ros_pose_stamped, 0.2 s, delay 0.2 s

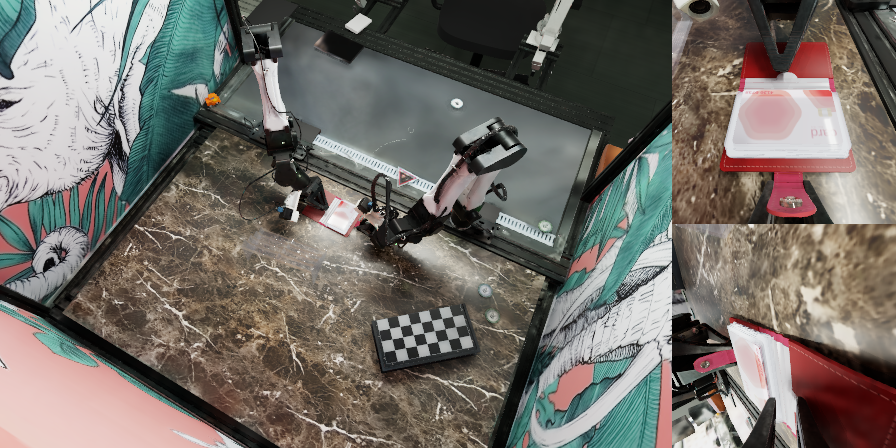R 149 -66 22, 6 75 -66, -11 -66 -75, 16. L 148 62 13, -3 -81 -58, -100 3 1, 21. Camera 687 270 1150, -40 -22 -89, -47 88 -1
right_pose: {position: {x: 0.1491, y: -0.0658, z: 0.0219}, orientation: {x: -0.910, y: 0.066, z: -0.005, w: 0.410}}
right_gripper: {position: 0.0156}
left_pose: {position: {x: 0.1485, y: 0.0617, z: 0.0131}, orientation: {x: 0.620, y: -0.638, z: 0.316, w: 0.330}}
left_gripper: {position: 0.0209}

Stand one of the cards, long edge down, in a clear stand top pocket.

right_pose: {position: {x: 0.1437, y: -0.0510, z: 0.0343}, orientation: {x: -0.892, y: 0.023, z: -0.003, w: 0.452}}
right_gripper: {position: 0.0160}
left_pose: {position: {x: 0.1485, y: 0.0617, z: 0.0131}, orientation: {x: 0.620, y: -0.638, z: 0.315, w: 0.330}}
left_gripper: {position: 0.0147}
